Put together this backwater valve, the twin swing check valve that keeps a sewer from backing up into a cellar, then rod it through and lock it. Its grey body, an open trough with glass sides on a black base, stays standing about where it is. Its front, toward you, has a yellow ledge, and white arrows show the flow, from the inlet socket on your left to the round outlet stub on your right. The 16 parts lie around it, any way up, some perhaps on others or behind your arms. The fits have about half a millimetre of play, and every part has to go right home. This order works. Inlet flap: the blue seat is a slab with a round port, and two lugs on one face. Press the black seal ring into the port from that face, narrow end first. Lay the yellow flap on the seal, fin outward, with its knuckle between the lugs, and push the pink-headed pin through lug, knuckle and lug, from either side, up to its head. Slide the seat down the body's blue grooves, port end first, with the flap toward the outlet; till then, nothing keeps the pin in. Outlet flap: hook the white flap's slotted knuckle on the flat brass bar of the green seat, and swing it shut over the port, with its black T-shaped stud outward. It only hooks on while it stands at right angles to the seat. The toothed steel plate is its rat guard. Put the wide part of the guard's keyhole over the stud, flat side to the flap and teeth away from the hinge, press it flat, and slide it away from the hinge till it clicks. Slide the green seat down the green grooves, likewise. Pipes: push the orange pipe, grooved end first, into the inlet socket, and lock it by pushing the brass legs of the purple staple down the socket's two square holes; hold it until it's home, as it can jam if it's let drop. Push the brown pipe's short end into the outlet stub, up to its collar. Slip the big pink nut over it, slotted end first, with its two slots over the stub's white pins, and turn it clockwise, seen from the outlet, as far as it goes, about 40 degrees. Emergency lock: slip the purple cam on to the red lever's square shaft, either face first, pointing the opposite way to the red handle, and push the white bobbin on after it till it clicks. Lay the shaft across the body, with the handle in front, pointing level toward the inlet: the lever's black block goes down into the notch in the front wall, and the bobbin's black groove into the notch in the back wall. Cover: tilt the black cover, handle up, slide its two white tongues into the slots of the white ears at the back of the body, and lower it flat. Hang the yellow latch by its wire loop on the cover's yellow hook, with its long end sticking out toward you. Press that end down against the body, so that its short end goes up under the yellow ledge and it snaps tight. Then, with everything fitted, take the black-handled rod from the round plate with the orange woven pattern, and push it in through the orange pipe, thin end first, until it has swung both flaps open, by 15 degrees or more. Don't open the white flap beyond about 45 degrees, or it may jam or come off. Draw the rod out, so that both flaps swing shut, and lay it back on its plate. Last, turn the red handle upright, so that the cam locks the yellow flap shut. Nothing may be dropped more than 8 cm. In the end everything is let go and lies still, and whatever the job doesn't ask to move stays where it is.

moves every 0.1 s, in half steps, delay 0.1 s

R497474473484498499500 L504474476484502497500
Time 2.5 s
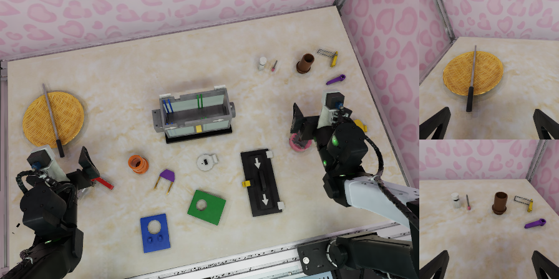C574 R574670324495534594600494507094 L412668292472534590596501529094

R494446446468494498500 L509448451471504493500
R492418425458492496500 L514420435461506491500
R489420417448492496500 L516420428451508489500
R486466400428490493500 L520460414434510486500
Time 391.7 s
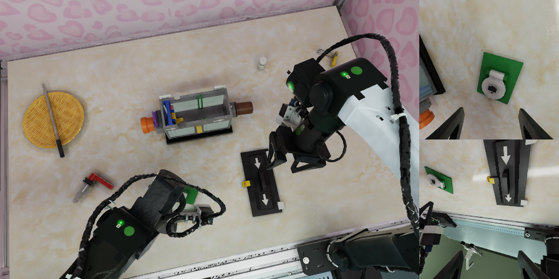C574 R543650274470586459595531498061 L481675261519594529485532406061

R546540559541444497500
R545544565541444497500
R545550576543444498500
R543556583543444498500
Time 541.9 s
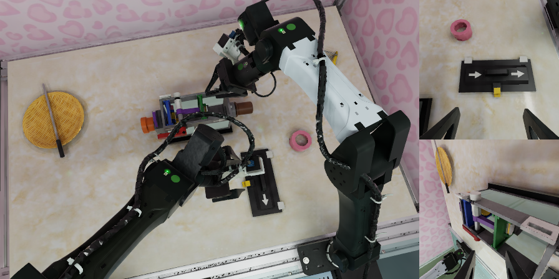C574 R505656323432572485570569516034 L523666275570571508511501401071

L533556496502492500500
L525546498502492500500
L518540501502492500500
L514538503504494501500
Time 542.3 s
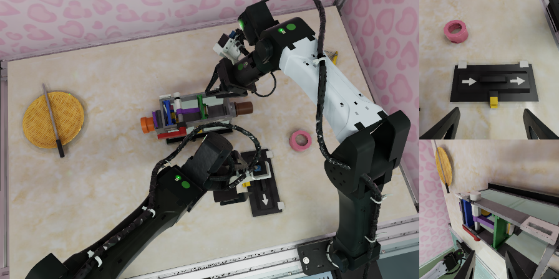C574 R505656323432572485570569516034 L528671273572569509512501401071

L514542501502494502500
L513546496501494504500
L513546494501494504500
L511544494501494504500
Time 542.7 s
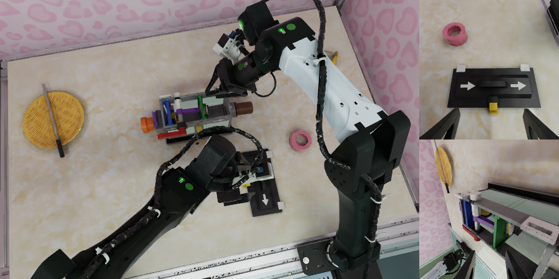C574 R505656323432572485570569516034 L530673273573568510512502401071

L509540498501494504500
L504536503501494504500
L502532502501494504500
L500532502501494504500
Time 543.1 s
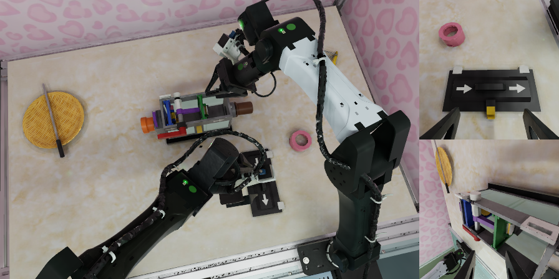C574 R505656323432572485570569516034 L532674272573567510512502401071

L500532502501494504500
L498534502501494506500
L498528500501496506500
L500516500
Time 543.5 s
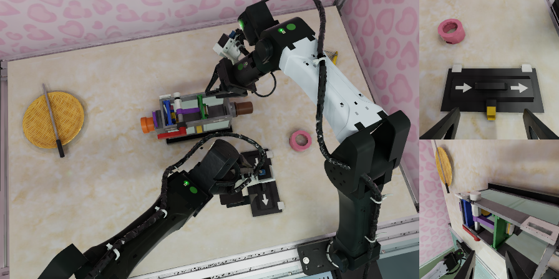C574 R505656323432572485570569516034 L532677272572568511513502401071

L502504502
hold
hold
hold
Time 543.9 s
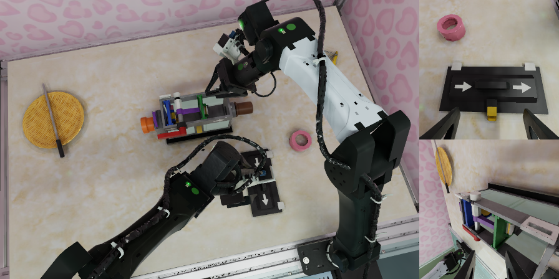C574 R505656323432572485570569516034 L532678273571569512514503401071

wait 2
L508510499
L518520501
L528526503
L533522506
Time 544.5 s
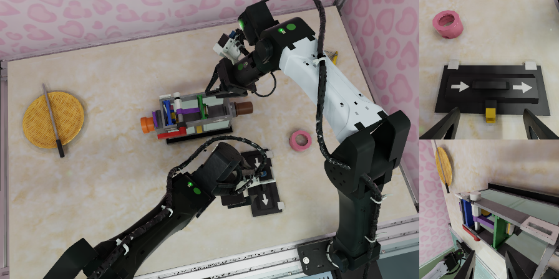C574 R505656323432572485570569516034 L533681272570570511514502401071

L530502514
L531488520505500493500
L530482524507500493500
L530486522507500493500
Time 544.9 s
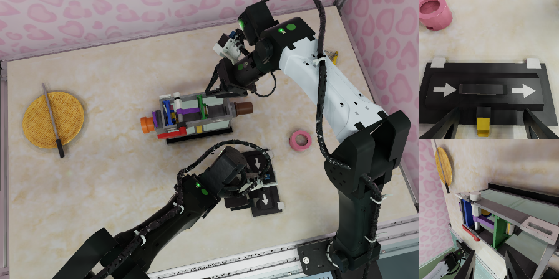C574 R505656323432572485570569516034 L535686271569571510513500401071

L529490518505500495500
L528492515505500495500
L527490517505498495500
L527492517505498495500
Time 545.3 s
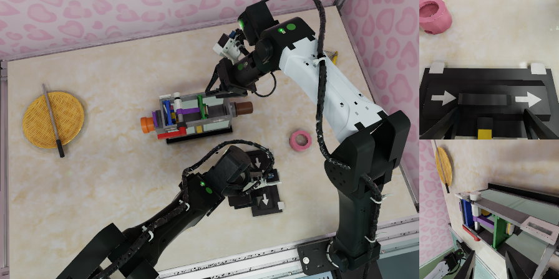C574 R505656323432572485570569516034 L538688272570571510513501401071

L522492514
L516492511
L511494508
L509492508
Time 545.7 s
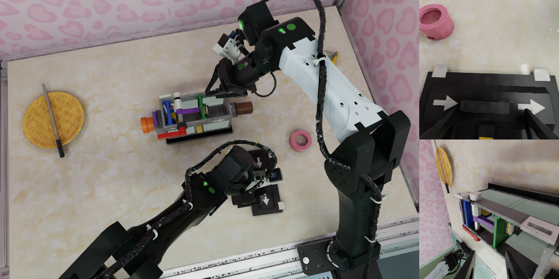C574 R505656323432572485570569516034 L540688273571570511513502401071

L509492508
L507492507
L505494505
L502494502
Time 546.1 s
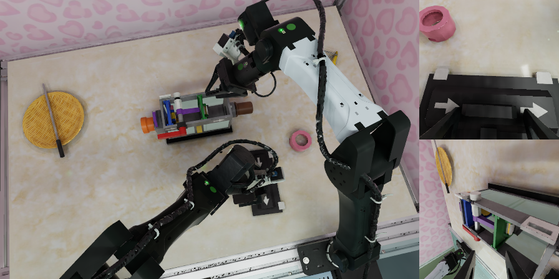C574 R505656323432572485570569516034 L540687274571569512514503401071

L500496500
hold
hold
L500498500500500500471
L500496500500500500471
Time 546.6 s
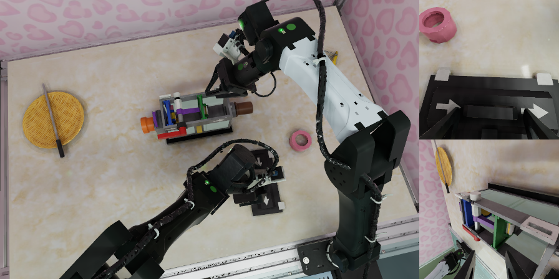C574 R505656323432572485570569516034 L541687274571569512514503401065

L500496500500500500485
L500496500500502500489
L500498500500502500489
L500498500500502500489
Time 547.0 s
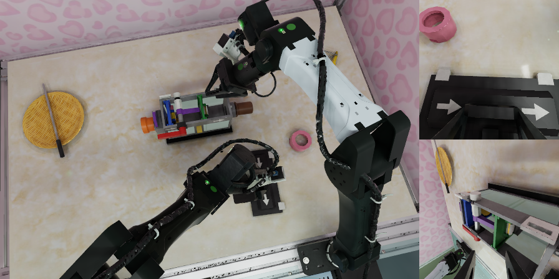C574 R505656323432572485570569516034 L540687274571570512514502401054

hold
hold
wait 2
R525492486507504493500
R550486473515508486500
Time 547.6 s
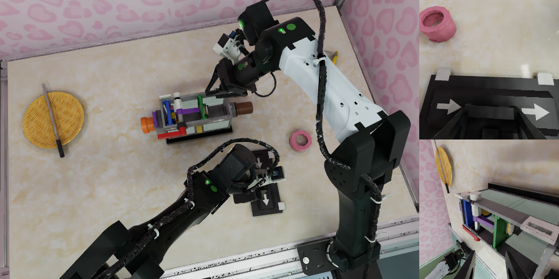C574 R505656323432572485570569516034 L540687274571570512514502401054

R572480465520510481500
R578470472528512479500
R581474480531514477500
R581490479529514475500
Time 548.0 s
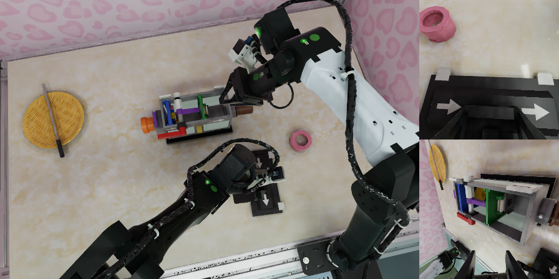C574 R515651315437577493576563517034 L540687274571570511514502401054

R581498479527514473500
R583498479527514473500
R583496481527512473500
R585494479527512473500
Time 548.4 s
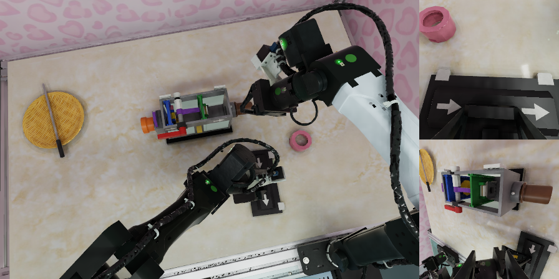C574 R527648308446584506583553519034 L540687274571570511514502401054

R587494480528512471500
R586496477526512470500
R588496478526514470500 L502486500
R590496474524514470500 L502474500
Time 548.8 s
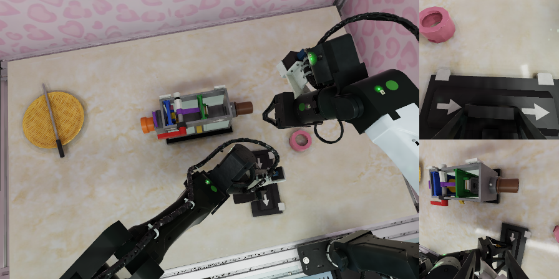C574 R537644303454587518588543520034 L540687274571570511513502401054

R588498474522514470500 L500464500
R591498472522514468500 L494440509502492498490
R591500470520514467500 L487418516502486498490
R591502470518516467500 L484400521503482496490
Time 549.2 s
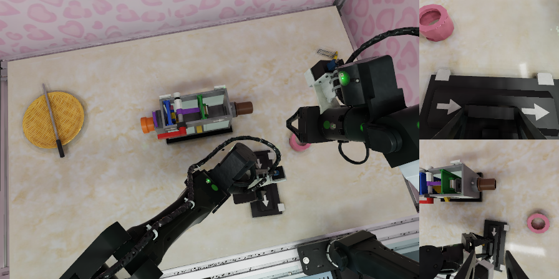C574 R551639297466588534594529519034 L540686273569571509513500401054

R586500473516514468500 L479388535503472496490
R582502475516514470500 L470388543502462500490
R573506481511512472500 L463408544499460504490
R562510483509510475500 L457412545499456506490
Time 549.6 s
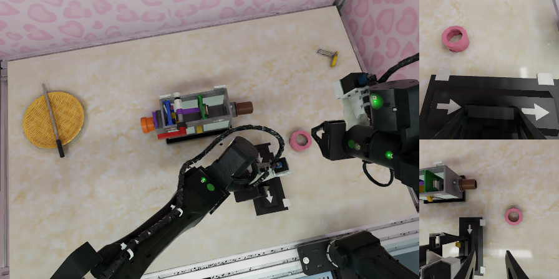C574 R562636291478586545597517515034 L539672275569570515522499402054

R555510488508510477500 L453412546497454506490
R548512493506508481500 L453418542499456506490
R535512498503506484500 L451410544499454504490
R524514504500504488500 L449406545499452504490
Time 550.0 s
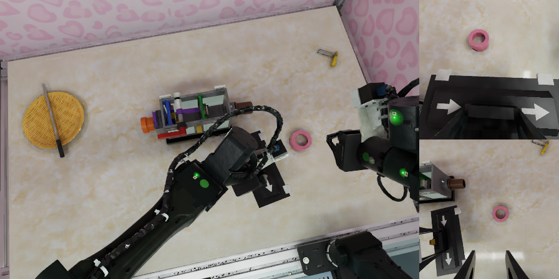C574 R569635288485585550599510513034 L534662281564573524538497407054

R515518507498504489500 L454412540499456504490
R513518508498504489500 L449408543501454504490
R513518508498504491500 L445406543499452504490
R511518508498504491500 L446414537501456504490
